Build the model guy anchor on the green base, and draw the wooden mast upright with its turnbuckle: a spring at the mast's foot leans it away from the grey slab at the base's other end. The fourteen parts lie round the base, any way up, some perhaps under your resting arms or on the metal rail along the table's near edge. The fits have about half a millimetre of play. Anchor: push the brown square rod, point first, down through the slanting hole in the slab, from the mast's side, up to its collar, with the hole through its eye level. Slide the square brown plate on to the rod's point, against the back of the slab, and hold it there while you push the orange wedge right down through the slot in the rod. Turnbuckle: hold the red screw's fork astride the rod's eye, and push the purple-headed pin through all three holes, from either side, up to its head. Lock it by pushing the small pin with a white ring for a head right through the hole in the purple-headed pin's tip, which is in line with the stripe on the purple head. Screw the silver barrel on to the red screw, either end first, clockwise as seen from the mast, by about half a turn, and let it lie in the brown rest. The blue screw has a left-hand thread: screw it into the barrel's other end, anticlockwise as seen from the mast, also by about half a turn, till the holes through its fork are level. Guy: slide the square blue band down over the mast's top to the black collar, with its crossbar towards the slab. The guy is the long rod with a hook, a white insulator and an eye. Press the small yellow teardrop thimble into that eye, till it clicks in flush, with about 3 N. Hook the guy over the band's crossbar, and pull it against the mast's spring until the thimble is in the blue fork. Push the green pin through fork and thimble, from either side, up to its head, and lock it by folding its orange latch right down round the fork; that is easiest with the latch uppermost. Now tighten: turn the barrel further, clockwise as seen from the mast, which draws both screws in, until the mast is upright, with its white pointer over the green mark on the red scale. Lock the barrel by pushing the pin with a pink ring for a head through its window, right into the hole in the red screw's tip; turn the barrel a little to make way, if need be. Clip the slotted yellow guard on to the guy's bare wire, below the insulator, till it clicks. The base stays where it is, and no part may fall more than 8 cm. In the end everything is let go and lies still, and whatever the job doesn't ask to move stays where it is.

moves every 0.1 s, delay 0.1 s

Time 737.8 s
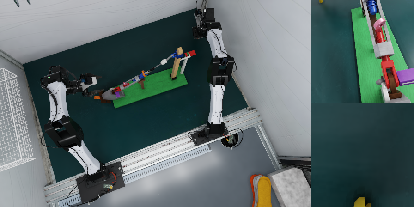C576 R560766430486586548596501527016 L429731333587541528523518404063

R501502497
R501501497
R501501497
R501501498
R501501498
R501501498
R501501498
R501501498
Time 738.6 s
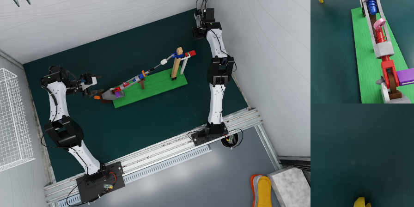C576 R560766430486587548596501527016 L429731333587541528523518404063

R500501498
R501492495 L510498489499500504477
R501482492 L519495478499499509477
R501474489 L525491469499498513488
R499459486502500498490 L528483471503497517500
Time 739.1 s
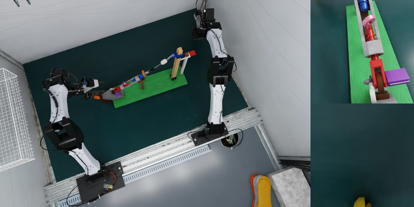C576 R560767429486587547596502527016 L432732328586544527523514404041

R498445483502500496490 L527485476504494517500
R496433482505500495490 L524493478502491517500
R496439487506500496490 L512500490501492513500
R495439486506500496490 L512502494501489511500
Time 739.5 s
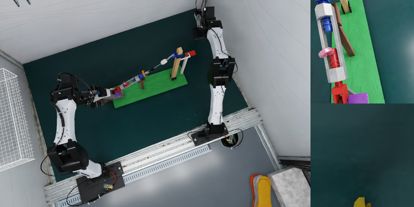C576 R559759425488588546596499527016 L444726316579555529522519404041

R497442483505501495490 L516503493501487510500
R497441479504501494490 L522504485501485511500
R498447483505501496490 L518496492504488509500
R498441482506501496490 L515496496505486508500
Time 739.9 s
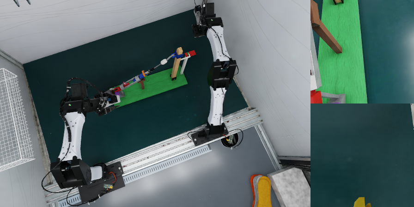C576 R557749422493588547596494527016 L452728308571563532526519405041

R498438479507502496490 L516502496504483506500
R498435475506502495490 L521509490503481506500
R498443479506502496490 L517502496505485504500
R498444476506502497490 L510497503507484502500
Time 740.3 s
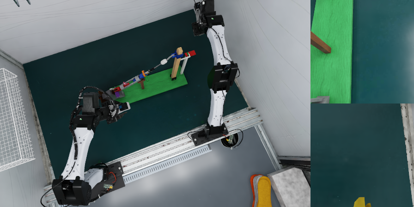C576 R556737417496587549596489526016 L461731301564567538534520408041

R500446472505503497490 L506500506507483500500
R501444467505503496490 L510505499506483499500
R501452471505503497490 L509500501507487499500
R501453469505503497490 L505494507508488499500
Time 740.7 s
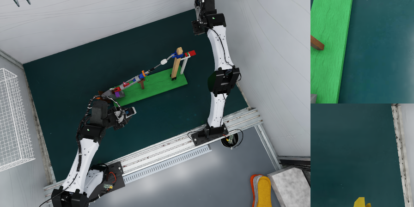C576 R555726412500585552596485525016 L466734296558568544543520412041

R502457465504504497490 L502492511508489499500
R502457460502504497490 L503495508507489499500
R502464467502503498490 L503494507507492499500
R502462465503503499490 L501492509507493499500
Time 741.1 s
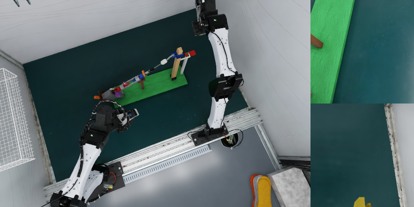C576 R554716404503584554596482522016 L467735294555568549549521415041

R503461462504504499490 L498490513508494499500
R503458456504505499490 L498491512507496499500
R503464463504504499490 L499491511507497499500
R504466462504504499490 L499491510507497499500
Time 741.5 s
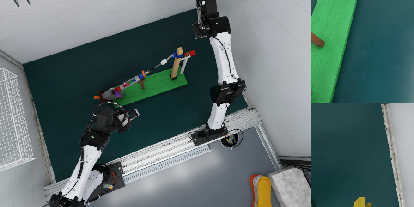C576 R553707395505583555596481520016 L468735294554567551551522417041

R506471459503505499490 L500491510507497499500
R505472453502506499490 L499491510507497499500
R505474461502505500490 L499491510507497499500
R506474459503505501490 L499491510507497499500
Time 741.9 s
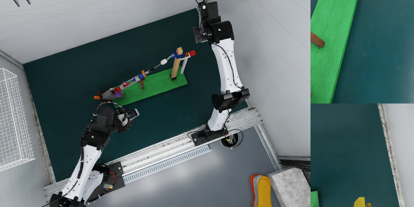C576 R553700386507582556597481516016 L468735295554567551551522417041

R508477456503506502490 L499491510507497499500
R507478449502507502490 L499491510507497499500
R506479458503505501490 L499491509507497499500
R507481458503506502490 L499491509506498499500
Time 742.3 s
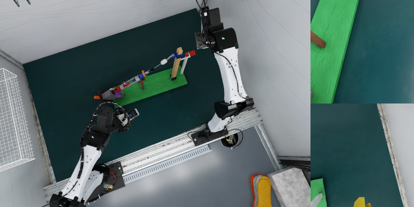C576 R553695375508582557598482512016 L467735295554566552552523418041

R508487455502507503490 L500493507504498500500
R508490449501508504490 L500495506503499500500
R508489458502507503490 L500495505503499500500
R508491458503508505490 L501495505503499500500
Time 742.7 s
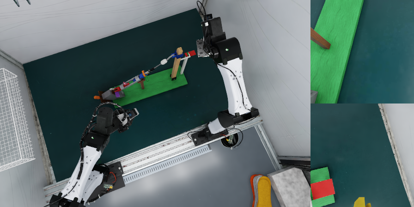C576 R553692363507582557599485508016 L467734296553565554553524419041

R508498456502509507490 L501495505
R507504449501509508490 L501495505
R507500460502508507490 L501495505
R506503461502509509490 L501495505
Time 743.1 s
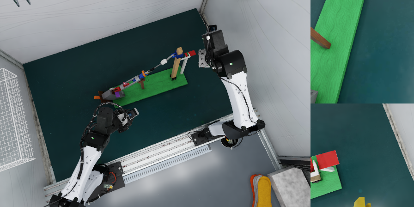C576 R553692351506582557600492502016 L467734296553565554553524419041

R504510462501510511490 L501496504
R502519457500510513490 L500497503
R498522459500511516490 L500498502
R493523463501511519490
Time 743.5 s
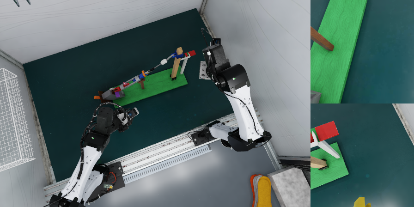C576 R554697339503584555600501494016 L467733297553564556553526420041

R491522472501510518490
R485525479500510520490
R482528483499510521490
R481525487499509520490
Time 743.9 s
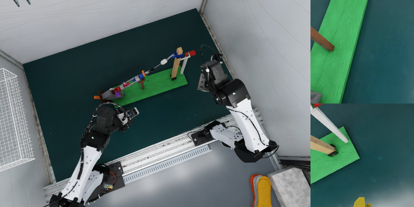C576 R551706329495585552598515485016 L467733297553564556554526420041

R478525489498508521490
R474525492498508522490
R475524492498507520490
R472524493498506521490
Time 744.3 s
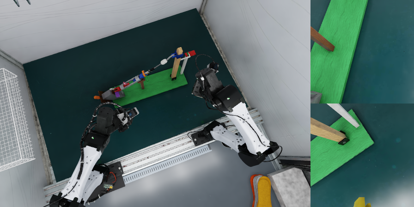C576 R545716325485587548593529476016 L467733297553564556554526420041

R468523495498505522490
R469521496498505521490
R465520496497504522490
R462518497497503523490
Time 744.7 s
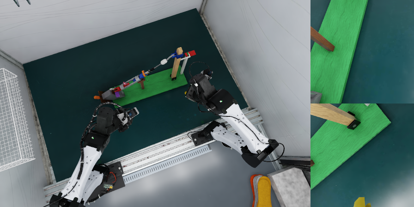C576 R537726322473586543586542469016 L467733297553564556554526420041

R463516497497502522490
R460514496496501522490
R457511496496499523490
R458511496496499521490
